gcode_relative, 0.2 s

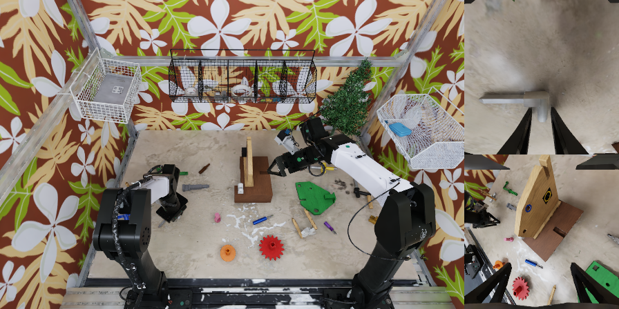R 390 -87 187, 25 57 -78, 56 -74 -36, 91. L 288 290 14, 4 -2 -100, 80 -60 4, 25. Camera -125 85 874, 64 -1 -77, -1 -100 0

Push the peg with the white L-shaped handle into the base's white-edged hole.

T2 G91 G1 X-0.6 Y-0.3 Z-1.5 A0.1 B0.3 C0.0 S25.1
